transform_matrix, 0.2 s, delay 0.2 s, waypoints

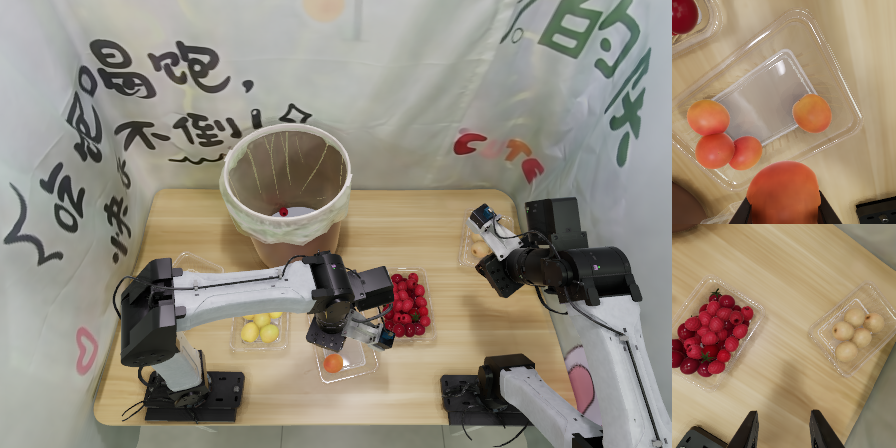R 189 -267 244, 47 18 -86, 56 -82 14, 34. L 89 23 123, 0 -2 -100, -94 33 -1, 35. Camera -152 21 898, 54 0 -84, 1 -100 1
right matrix: 0.682 0.557 0.473 0.189 0.545 -0.819 0.178 -0.267 0.487 0.137 -0.863 0.244; gripper: 0.034
left matrix: -0.330 -0.944 0.005 0.089 -0.944 0.330 -0.017 0.023 0.014 -0.010 -1.000 0.123; gripper: 0.035

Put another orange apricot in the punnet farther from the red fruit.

right matrix: 0.677 0.555 0.484 0.189 0.543 -0.820 0.180 -0.267 0.497 0.141 -0.856 0.244
left matrix: -0.312 -0.950 -0.004 0.103 -0.950 0.312 0.004 0.105 -0.002 0.005 -1.000 0.135; gripper: 0.030
